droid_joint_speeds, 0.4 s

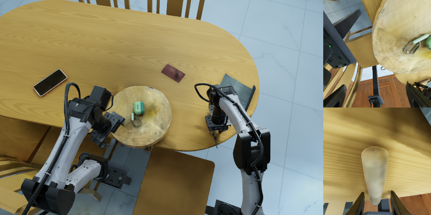R joints 30 140 116 -86 0 5, 333 -116 14, -31 -17 -94, 42 -91 2, 37. L joints 3 61 58 -87 14 -71, 144 277 162, 3 -23 -97, 96 -25 9, 87. Camera -4 32 967, 36 12 -92, 32 -95 0

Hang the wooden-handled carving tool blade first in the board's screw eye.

[0.00, 0.00, 0.00, 0.01, 0.00, -0.01, 0.64, 0.00, 0.00, 0.00, 0.00, 0.00, 0.00, 0.05]
